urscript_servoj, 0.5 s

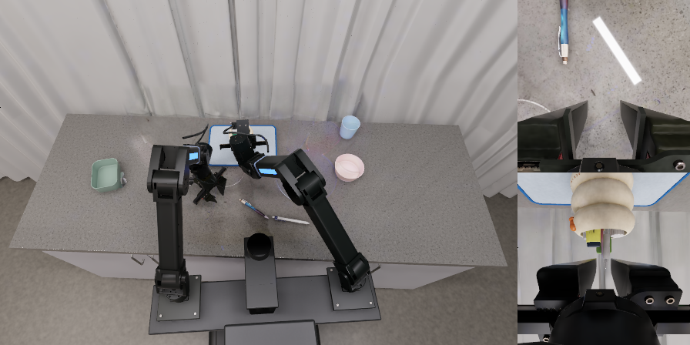R joints 36 144 93 23 28 16, 557 53 151, 90 7 -43, -6 100 4, 18. L joints -8 133 79 -45 17 -57, 341 150 59, -21 -27 -94, -78 63 -1, 36. Camera -148 28 1116, 49 -3 -87, -6 -100 0
servoj([0.6237, 2.5176, 1.6288, 0.4054, 0.4922, 0.2855]) # right
rq_move(201) # right
servoj([-0.1359, 2.3276, 1.3838, -0.7884, 0.2912, -1.0008]) # left
rq_move(147) # left

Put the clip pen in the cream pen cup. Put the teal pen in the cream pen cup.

servoj([0.5687, 2.0937, 1.1608, 0.0616, 0.2726, 1.0486]) # right
rq_move(151) # right
servoj([-0.2213, 2.3217, 1.4117, -0.7947, 0.3037, -1.0961]) # left
rq_move(146) # left
